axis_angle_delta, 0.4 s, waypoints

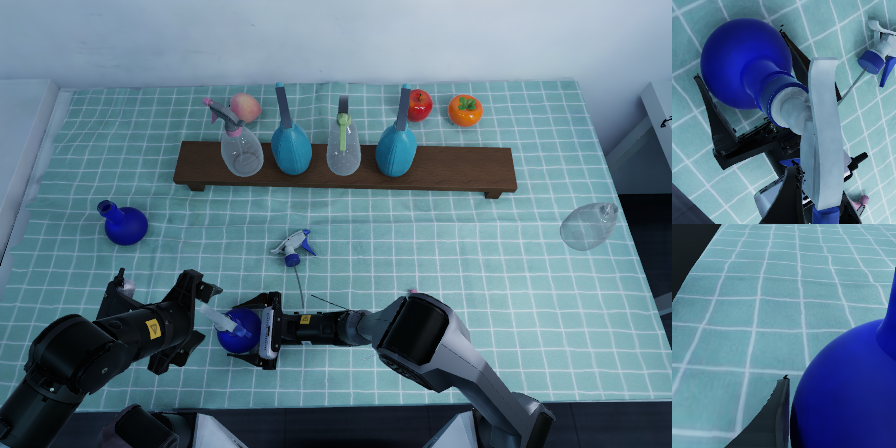R 183 184 36, 5 97 -23, 100 -4 7, 84. L 171 190 234, 38 -25 -89, 81 -38 45, 71. Camera 22 -18 857, 43 1 -90, -1 -100 -2

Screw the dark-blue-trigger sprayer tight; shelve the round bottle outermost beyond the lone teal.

right position: 0.0 0.0 -0.1; rotation: -0.32 0.28 0.91 0.2; gripper: 4.3
left position: 0.0 -0.5 -4.0; rotation: 0.57 0.82 0.06 10.4; gripper: 7.2
